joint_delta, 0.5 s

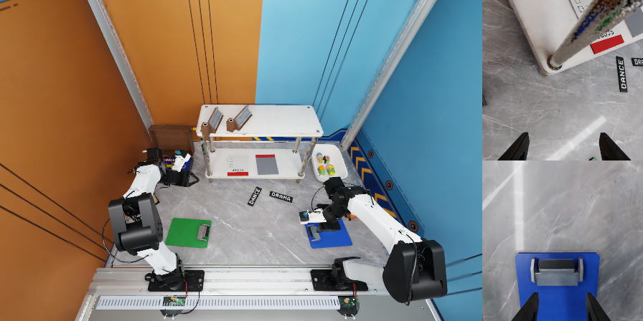R joints 6 71 47 -65 -12 -87, 183 -249 77, 0 21 -98, 100 6 1, 44. L joints 14 95 70 -47 41 26, 370 283 137, 40 -57 -72, -43 -81 41, 64. Camera -143 75 863, 65 -1 -76, -1 -100 1

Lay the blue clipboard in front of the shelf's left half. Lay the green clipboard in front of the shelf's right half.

R502492501485500498501 L476439451367437795501
